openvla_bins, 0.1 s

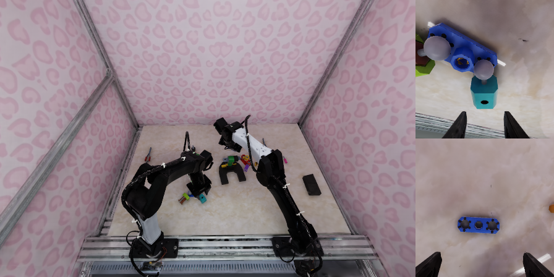R 144 41 1020, 24 28 93, 87 36 -33, 84. L -27 276 843, 16 80 57, 84 -42 35, 41. Camera 872, -1 -66 -75

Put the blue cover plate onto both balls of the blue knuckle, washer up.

127 129 130 128 128 129 235 128 128 128 128 128 128 114
